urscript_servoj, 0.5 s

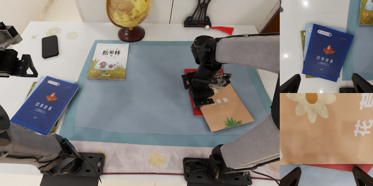R joints 8 94 54 -50 0 83, 261 -186 20, 0 1 -100, -96 -27 0, 92. L joints 41 84 80 -75 11 40, 233 398 177, 25 -1 -97, 0 -100 1, 91. Camera -45 -5 545, 51 5 -86, 5 -100 -2
servoj([0.1396, 1.6342, 0.9478, -0.8709, -0.0005, 1.4420]) # right
rq_move(1) # right
servoj([0.7165, 1.4632, 1.3906, -1.3030, 0.1874, 0.6998]) # left
rq_move(2) # left

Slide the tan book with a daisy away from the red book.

servoj([0.0465, 1.6660, 0.9818, -0.8748, 0.0045, 1.3882]) # right
rq_move(0) # right
rq_move(0) # left
